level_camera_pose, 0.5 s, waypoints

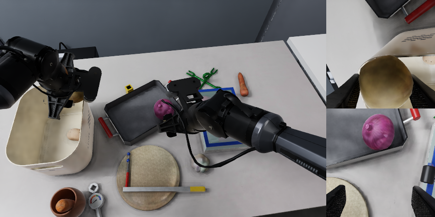R 51 504 275, -23 88 41, 94 10 31, 74. L -246 466 344, -9 93 37, -15 35 -92, 54. Camera 639, 0 85 53, 100 0 0
R513626319477588541594510531074 L438616336491593537485535408054

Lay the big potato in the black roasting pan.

R496627307455580539581518556070 L457616343491590543470539413047
